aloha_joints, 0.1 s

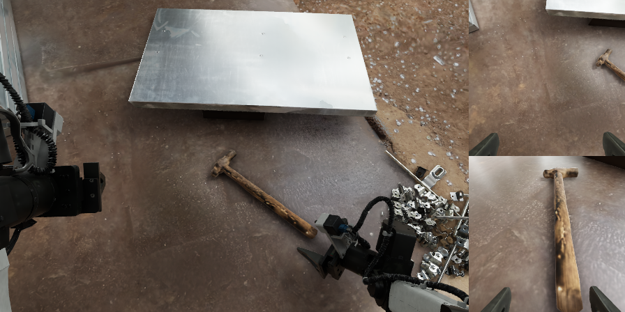R joints -13 82 11 18 -53 -43, 247 -151 37, 53 70 -48, 77 -64 -7, 75. L joints 14 79 106 -87 7 11, 280 277 326, 50 -1 -86, 0 -100 1, 94. Camera 76 31 813, 44 -2 -90, -3 -100 0
[0.241, 1.387, 1.843, -1.516, 0.125, 0.201, 1.00, -0.235, 1.435, 0.183, 0.318, -0.930, -0.751, 0.79]

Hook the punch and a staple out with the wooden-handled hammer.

[0.241, 1.387, 1.843, -1.516, 0.125, 0.201, 1.00, -0.154, 1.763, 0.182, 0.828, -0.877, -0.602, 0.64]
